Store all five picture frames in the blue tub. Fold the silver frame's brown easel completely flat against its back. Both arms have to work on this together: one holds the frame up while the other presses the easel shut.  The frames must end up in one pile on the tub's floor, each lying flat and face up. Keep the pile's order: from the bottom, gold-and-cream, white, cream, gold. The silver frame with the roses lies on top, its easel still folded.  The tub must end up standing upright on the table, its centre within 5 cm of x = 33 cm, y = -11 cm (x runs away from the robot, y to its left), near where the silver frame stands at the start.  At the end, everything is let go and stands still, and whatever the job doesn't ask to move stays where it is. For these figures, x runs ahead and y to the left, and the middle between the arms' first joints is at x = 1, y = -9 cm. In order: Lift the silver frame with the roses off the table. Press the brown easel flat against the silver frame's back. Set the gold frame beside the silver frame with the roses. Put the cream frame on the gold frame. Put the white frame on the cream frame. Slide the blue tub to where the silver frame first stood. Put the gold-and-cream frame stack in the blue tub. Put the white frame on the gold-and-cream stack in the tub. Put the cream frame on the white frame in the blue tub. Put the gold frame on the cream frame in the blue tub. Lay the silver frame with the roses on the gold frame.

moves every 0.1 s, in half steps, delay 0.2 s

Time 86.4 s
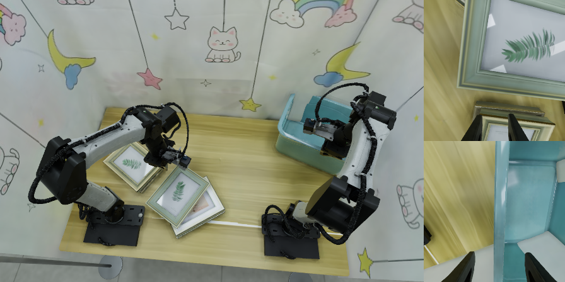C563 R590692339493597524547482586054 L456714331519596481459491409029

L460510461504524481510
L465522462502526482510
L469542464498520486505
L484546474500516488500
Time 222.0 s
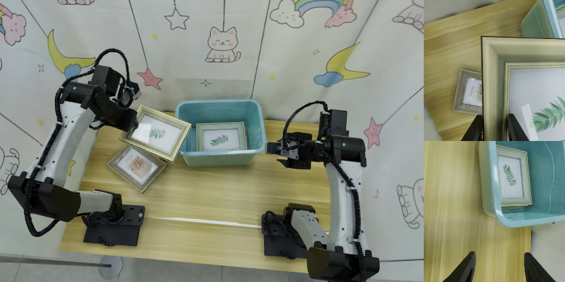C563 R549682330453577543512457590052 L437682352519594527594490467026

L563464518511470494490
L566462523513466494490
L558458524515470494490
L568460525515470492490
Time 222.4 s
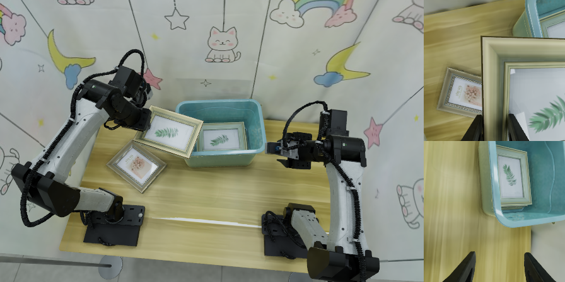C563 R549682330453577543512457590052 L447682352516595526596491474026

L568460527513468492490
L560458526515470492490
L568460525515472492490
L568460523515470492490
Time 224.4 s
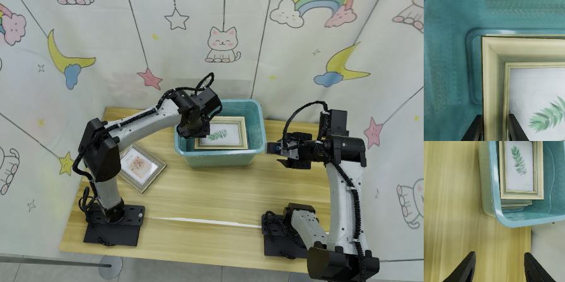C563 R549682330453577543512457590052 L488707356506597523600493507026

L514522516511494490490
L514508516509494491490
L515502518509496491490
L515500518509496493490
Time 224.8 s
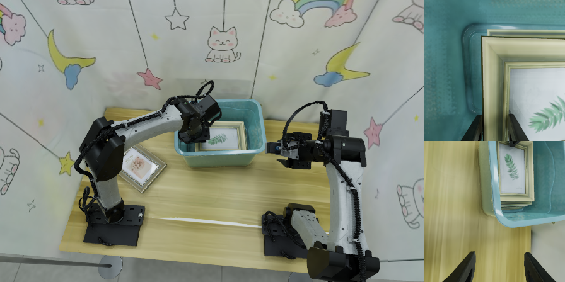C563 R549682330453577543512457590052 L488714356506597523599492507026

L512502515509496493490
L508504511507496495490
L503504510506496497490
L501506508504496499490
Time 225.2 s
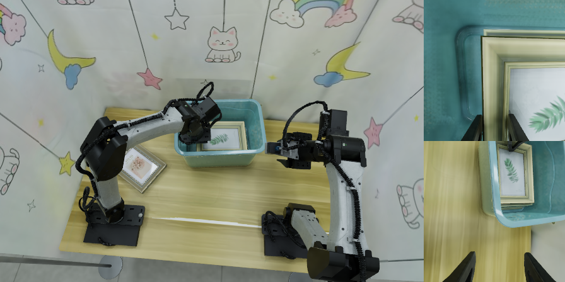C563 R549682330453577543512457590052 L490716358509596525599489507026

L499508506
L497510504
L496508503
L494506503
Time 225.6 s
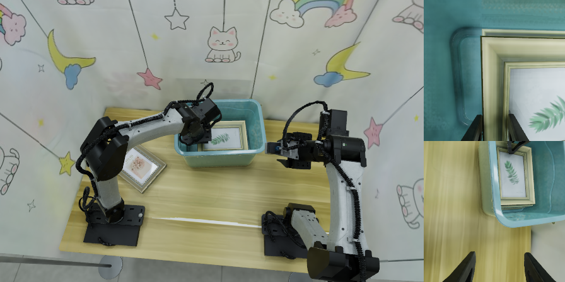C563 R549682330453577543512457590052 L491718358511596526599487507026

L490502501501496504490
L490502501501496506490
L488502500501496506490
L488502500501496506490
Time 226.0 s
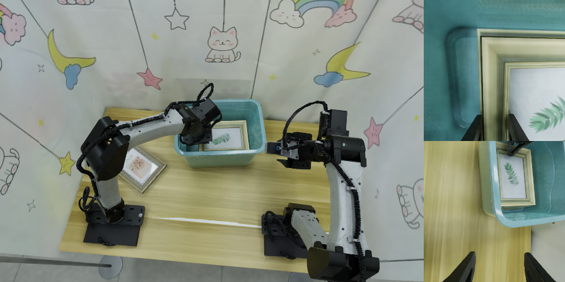C563 R549682330453577543512457590052 L492718358512596526599485507026

L488502502501496506490
L488502500501496506490
L488502500501496506490
L488502502501496506490
L488502502501496506490
L488502500501496506490
L488502500501496506490
L488500500501496506514
L488498500501496506512
L488494500501496506511
L490490501503496506500
L494452501503496506500
L498414502501496506500
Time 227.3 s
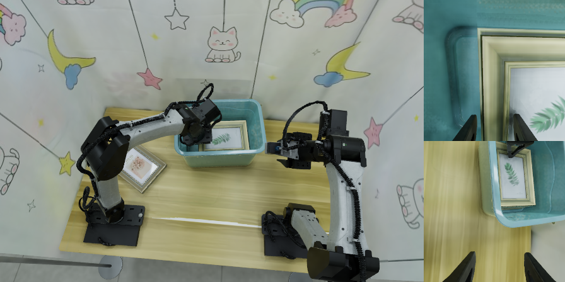C563 R549682330453577543512457590052 L492718358512596526599486507037

L509370505506496503500
L514348502508496503500
L497350490509496509500
L476356487510494513500
L431402485506504517500
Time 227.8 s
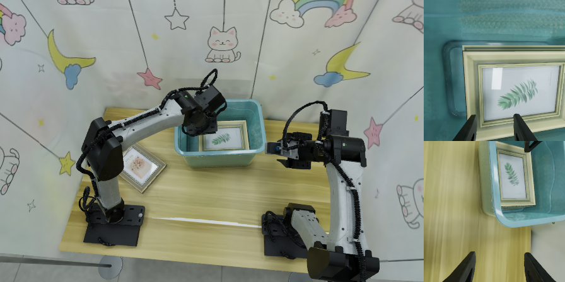C563 R549682330453577543512457590052 L498700361518594530598480505037

L397442484503514520500
L386468481501522520500
L379466484504526514500
L387464483507530507500
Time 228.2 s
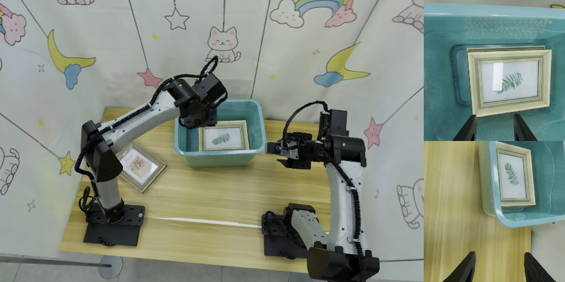C563 R549682330453577543512457590052 L491689359514594530599485501037

L390470480506534503500
L426470488506528501500
L434472493508530499506
L432476493508532499506
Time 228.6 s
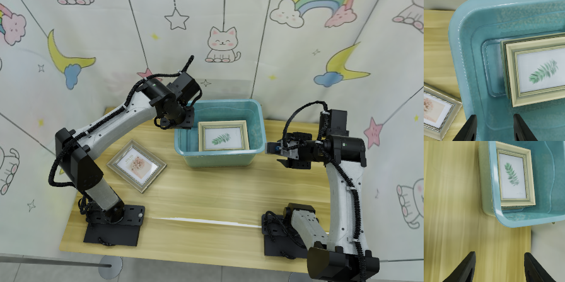C563 R549682330453577543512457590052 L474688357513595527599489491037

L412482488506534499500
L432472493510528497500
L436470490512530496500
L434474487510534497500
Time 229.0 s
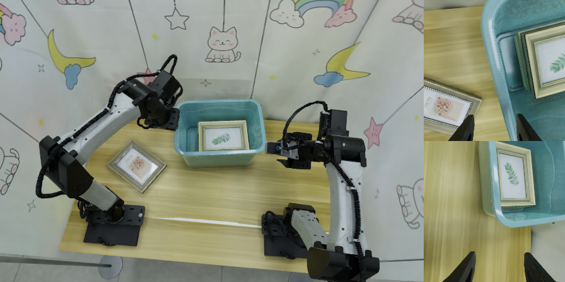C563 R549682330453577543512457590052 L461690357515596524597489481043

L415482485508536497500
L434478489508528499500
L437480482508532499505
L434484477506536499505
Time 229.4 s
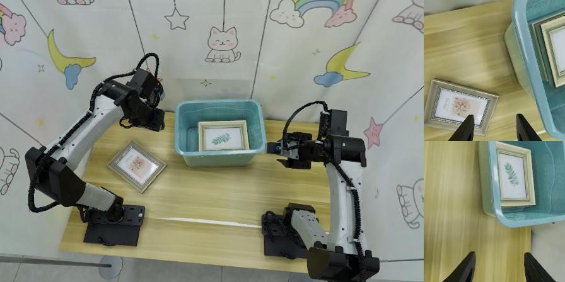C563 R549682330453577543512457590052 L451690357519595524595488471043

L414488473504538501500
L434484475504530501500
L441492468502536502500
L439504466500540500500
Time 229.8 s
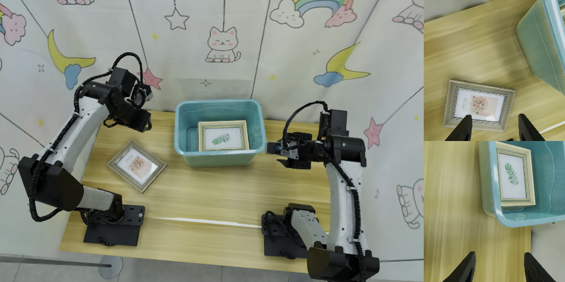C563 R549682330453577543512457590052 L438691358522595523591489460047

L421512464500540500500
L443502467502532502500
L457512467500528500500
L463524469500522498500
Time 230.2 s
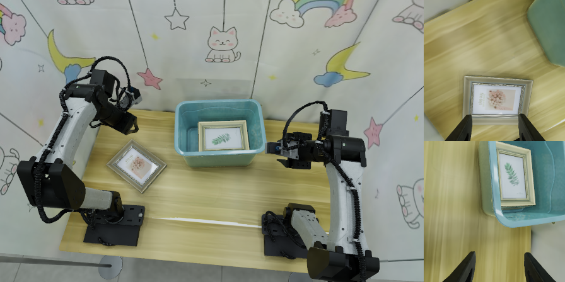C563 R549682330453577543512457590052 L425695357524595520586489449047

L448540471498514498500
L461524479500510498500
L468528490504510499500
L471538496506510499500
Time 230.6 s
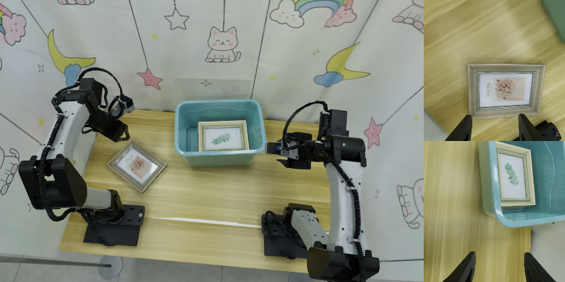C563 R549682330453577543512457590052 L418702352525596514583486446047

L465554495502508498500
L471540498502506498500
L478532505504508499500
L482524504506508499500
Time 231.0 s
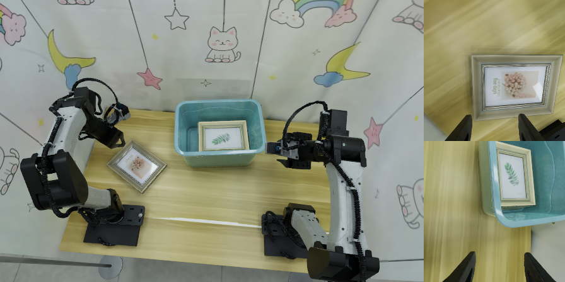C563 R549682330453577543512457590052 L413711351525596512582485445047

L482524500504506497500
L482520498
L488514500
L492510499
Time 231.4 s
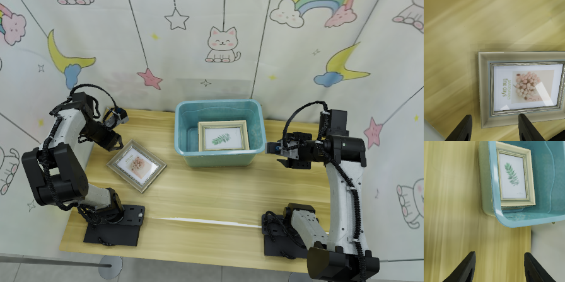C563 R549682330453577543512457590052 L409716352525596512581486443047

L494506499
L494506497
L494506497
L493506495500502498500
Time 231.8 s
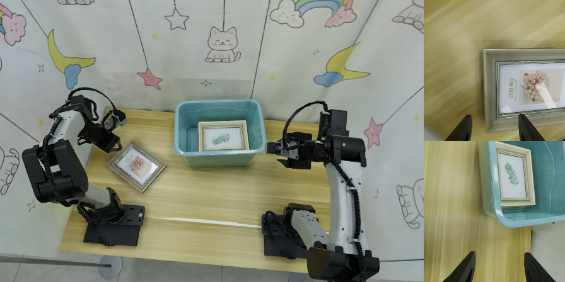C563 R549682330453577543512457590052 L408719352525596513581487443047

L497502494
L499496494
L501492494
L501492494
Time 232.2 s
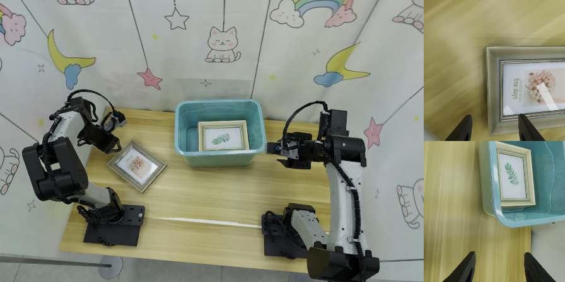C563 R549682330453577543512457590052 L407721352525596513581487442047

L501492494
L501492492
L501492492
L501492492
L503492492
L503492492
L503492492
L503492492
L503492494
L503492494
L505492493
